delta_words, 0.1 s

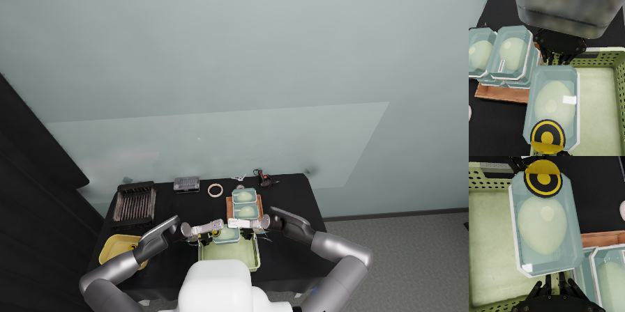R -4 1147 510, -51 82 24, 8 -23 97, 10. L -155 1146 498, 48 82 31, 23 23 -95, 10. Camera 1283, -3 75 67, 100 3 0

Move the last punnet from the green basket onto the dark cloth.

R left 48 up 11 away 22 ccw 1 tipleft 1 close 1 L left 39 up 10 away 26 cw 1 open 1
